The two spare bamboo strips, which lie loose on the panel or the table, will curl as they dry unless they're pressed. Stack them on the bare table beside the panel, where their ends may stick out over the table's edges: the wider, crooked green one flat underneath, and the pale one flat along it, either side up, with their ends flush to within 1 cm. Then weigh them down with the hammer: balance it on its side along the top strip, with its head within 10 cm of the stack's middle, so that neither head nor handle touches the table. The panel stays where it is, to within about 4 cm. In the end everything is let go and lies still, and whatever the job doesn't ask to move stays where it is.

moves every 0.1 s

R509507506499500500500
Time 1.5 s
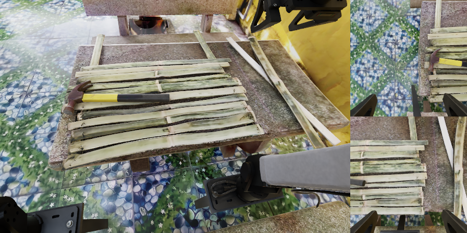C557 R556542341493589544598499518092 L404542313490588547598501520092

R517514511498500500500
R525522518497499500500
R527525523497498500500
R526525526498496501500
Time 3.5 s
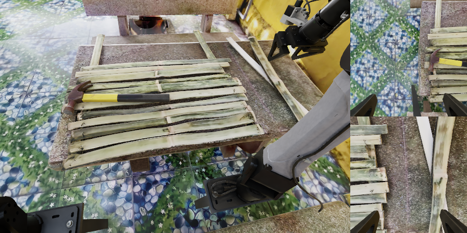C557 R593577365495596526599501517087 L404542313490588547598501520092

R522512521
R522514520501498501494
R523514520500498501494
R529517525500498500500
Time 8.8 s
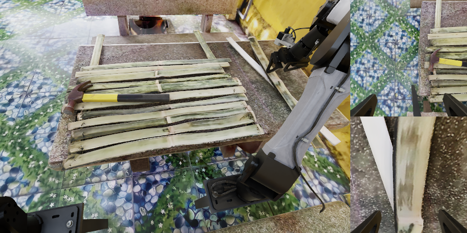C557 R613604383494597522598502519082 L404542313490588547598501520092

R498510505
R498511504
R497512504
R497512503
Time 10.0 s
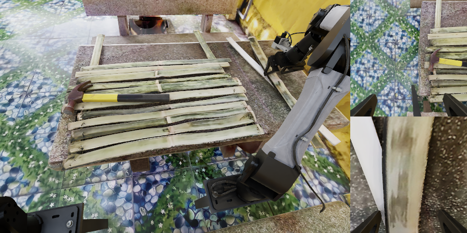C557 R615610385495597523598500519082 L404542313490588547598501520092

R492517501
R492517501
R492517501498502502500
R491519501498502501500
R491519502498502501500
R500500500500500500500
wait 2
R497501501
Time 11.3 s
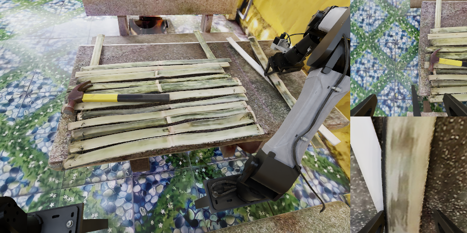C557 R614611386495597523598501519069 L404542313490588547598501520092

R491500498498501501460
R491500498498501501460
R494500498498502500460
R494499498498502500460
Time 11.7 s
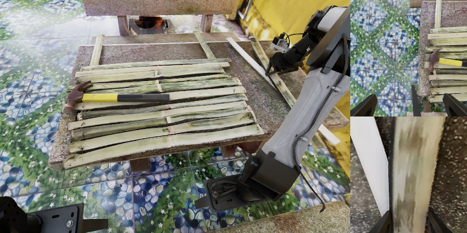C557 R614611386494597523598501519050 L404542313490588547598501520092

R494500498498502500460
R494499498
R494500498
R494500498
R494500498
R494500498
R494500498
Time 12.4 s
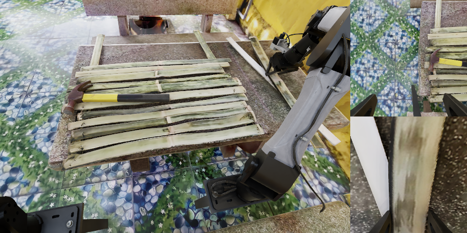C557 R614611386494597523598501518050 L404542313490588547598501520092

R494500498
R494500498
R494493499
R494486498
R499475497499499500490
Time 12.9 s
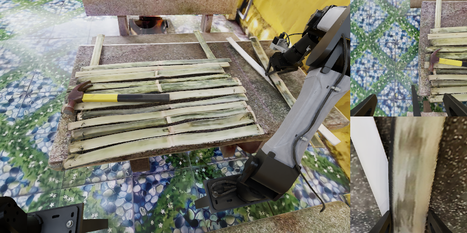C557 R613610386494597522598502518050 L404542313490588547598501520092

R505465494499498500490
R519466487501493500490
R528475480500488500490
R534491471499485502490
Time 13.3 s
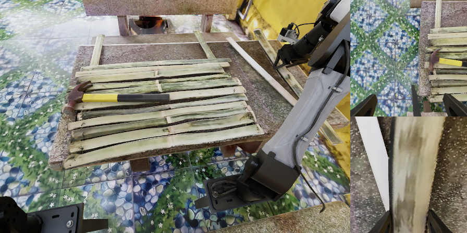C557 R618601385496597524597498523050 L404542313490588547598501520092

R537499469499484503490
R532508471499483504490
R524510476500483504490
R512507485501485504490
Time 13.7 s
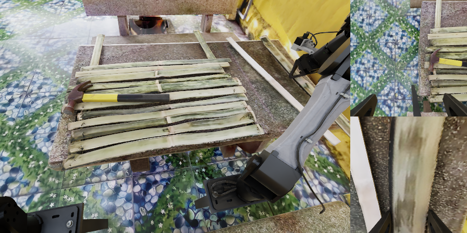C557 R632604376493597521594499533050 L404542313490588547598501520092

R506508490501487504490
R503508494502490504490
R503510495502492504490
R499511497502494504490
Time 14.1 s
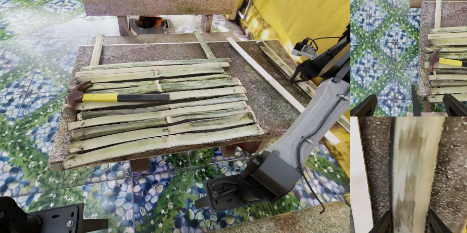C557 R634607374491598520591500541050 L404542313490588547598501520092

R500511497503496504490
R499511498503497503490
R499511499503498503490
R500508501503498502490
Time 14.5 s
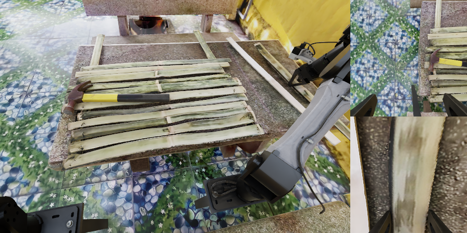C557 R633611373489597520591502542050 L404542313490588547598501520092

R501507500503498501490
R500508499502498502490
R500507498
R499507497
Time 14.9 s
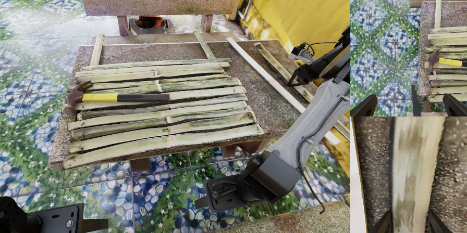C557 R634612374489597521591501542050 L404542313490588547598501520092

R498507497
R498507497
R499507497
R499507497
R499507497
R498507497
R498507497
R498506497
R499506497501499502514
R499505497501499502509
R499504497501499502521
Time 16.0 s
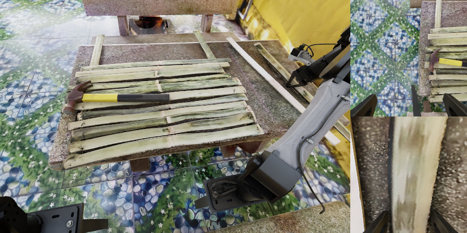C557 R634613374489597521591501542062 L404542313490588547598501520092

R500499499501499502511
R500497499501499501506
R500496499
R498490500
R496484501
R489475502
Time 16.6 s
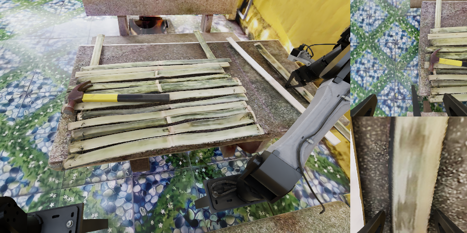C557 R633613374489597521591501543070 L404542313490588547598501520092

R482466503
R472465505501500501496
R463463509
R458465509501501500493
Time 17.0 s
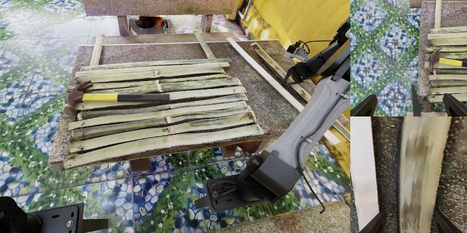C557 R627610375487597519590504544066 L404542313490588547598501520092

R463470508502502499495
R471477507502503499500
R486480505503504498500
R492481505503504497495
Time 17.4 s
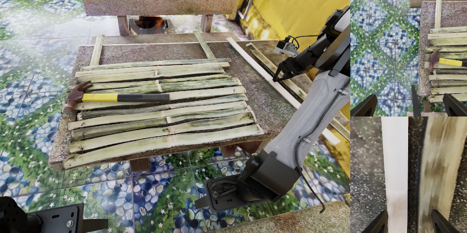C557 R617608376485597517590506544062 L404542313490588547598501520092

R492480505503504497495
R490480505503503497500
R488480505503502497500
R489480505503502497500
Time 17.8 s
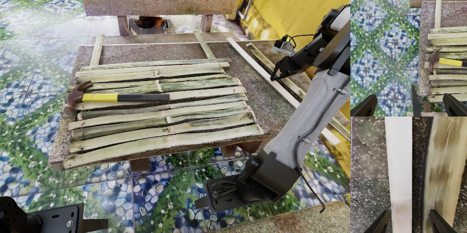C557 R614608377486597517590506543058 L404542313490588547598501520092

R491480505503502497500
R492480505503502496500
R493480503503502496500
R495480502503502497500
